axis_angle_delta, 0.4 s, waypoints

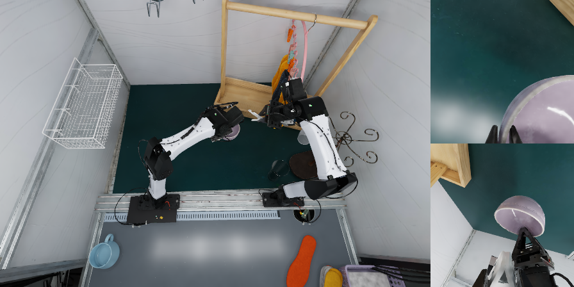R 278 -165 315, 37 48 -79, -93 15 -34, 23. L 291 9 183, 44 3 -90, 38 -91 16, 10. Camera -179 31 985, 45 -1 -89, -2 -100 0

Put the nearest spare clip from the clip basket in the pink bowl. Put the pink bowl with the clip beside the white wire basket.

right position: 1.1 3.1 -2.5; rotation: 0.34 0.59 0.73 10.7; gripper: 1.8
left position: 0.0 -0.1 0.1; rotation: -0.43 0.47 0.77 0.5; gripper: 0.5
